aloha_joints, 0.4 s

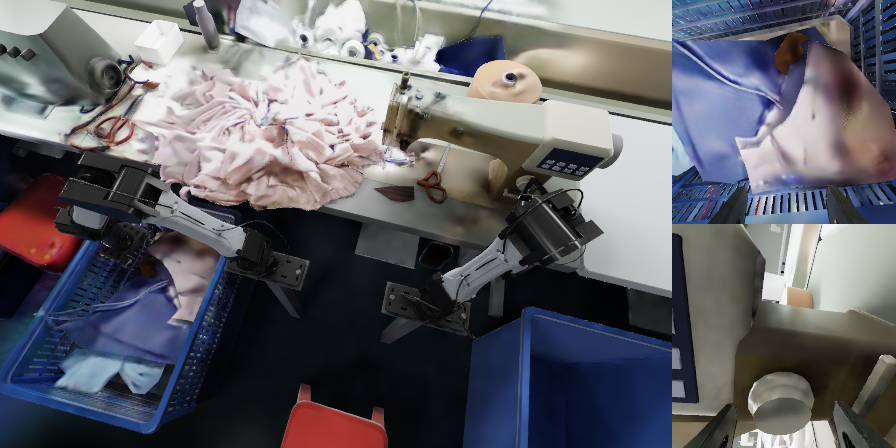R joints -48 108 21 81 -46 75, 335 -397 112, 100 -2 -7, -7 -19 -98, 68. L joints 96 127 72 -25 0 14, -43 621 -69, -2 18 -98, 99 -14 -4, 54. Camera -206 -34 833, 40 11 -91, 26 -97 0
[1.678, 2.210, 1.262, -0.438, 0.001, 0.253, 0.59, -0.831, 1.891, 0.368, 1.419, -0.808, 1.307, 0.74]

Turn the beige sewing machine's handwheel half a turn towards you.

[1.678, 2.210, 1.262, -0.438, 0.001, 0.253, 0.60, -0.972, 1.621, 0.443, 0.895, -0.956, 1.175, 0.76]
